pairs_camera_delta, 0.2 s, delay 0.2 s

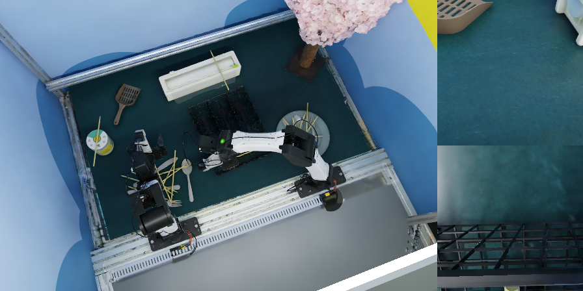R 28 64 1379, -1 30 95, -38 -88 28, 3. L -282 -25 1363, -11 -75 65, 98 -18 -4, 93. Camera 1364, 0 -30 -95

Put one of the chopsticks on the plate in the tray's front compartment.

R: position x=+4 y=+3 z=+15 rotation rx=+0.4 ry=+1.2 rz=-0.3 grip=-3 | L: position x=+0 y=+0 z=+0
